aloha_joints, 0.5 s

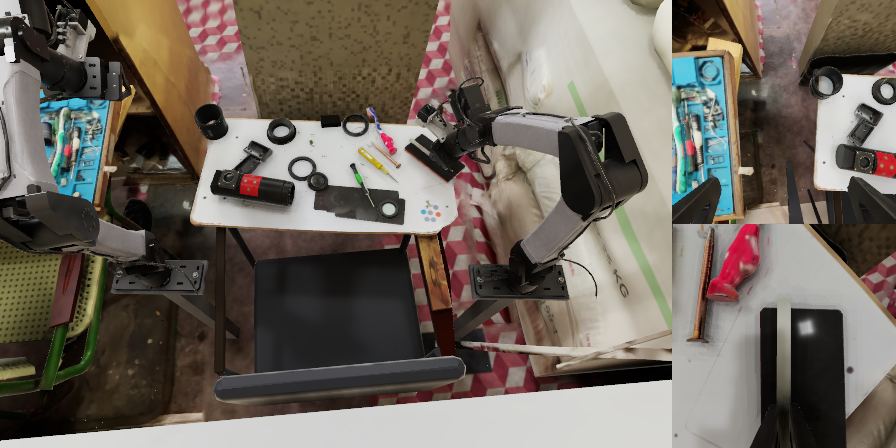R joints 23 92 51 -23 -9 -20, 315 -240 40, 32 32 -89, 71 -70 1, 9. L joints 12 75 99 -84 7 10, 274 451 309, 50 0 -87, 0 -100 1, 92. Camera -289 -25 908, 43 3 -90, 2 -100 -2
[0.214, 1.317, 1.734, -1.466, 0.127, 0.182, 1.00, 0.405, 1.610, 0.888, -0.396, -0.155, -0.355, 0.10]

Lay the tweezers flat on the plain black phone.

[0.214, 1.317, 1.734, -1.466, 0.127, 0.182, 1.00, 0.400, 1.638, 0.875, -0.385, -0.155, -0.361, 0.00]
